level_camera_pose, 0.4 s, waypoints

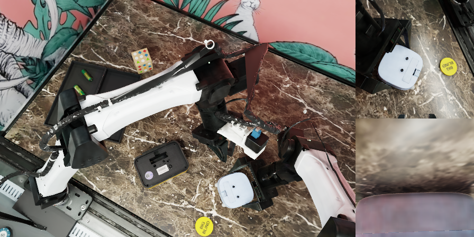R 178 717 43, -56 80 -20, 30 -3 -95, 96. L 113 558 108, 31 72 -62, -73 -24 -64, 20. Camera 753, 0 94 33, 100 0 0
R545679261444580480530497405096 L528639277531572438427476436020

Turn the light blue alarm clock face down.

R545678262444581482530499405096 L531657264519591464407505464020
